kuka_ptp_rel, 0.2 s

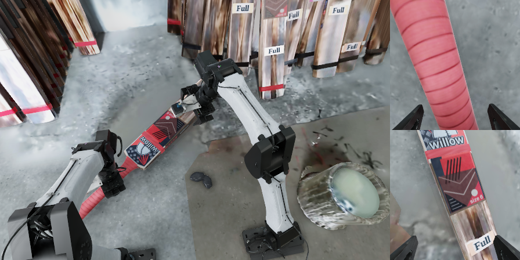R joints 17 133 135 -79 -26 -94, 450 -34 166, 7 48 -87, 91 33 26, 95. L joints -1 99 62 -60 -14 -117, 265 291 46, -12 25 -96, 91 42 -1, 81. Camera 65 10 783, 45 -7 -89, -16 -99 0

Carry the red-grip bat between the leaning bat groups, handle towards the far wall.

L: PTP_REL {A1 0.00, A2 0.00, A3 0.00, A4 0.00, A5 0.10, A6 0.03}
L: GRIP(40.4)
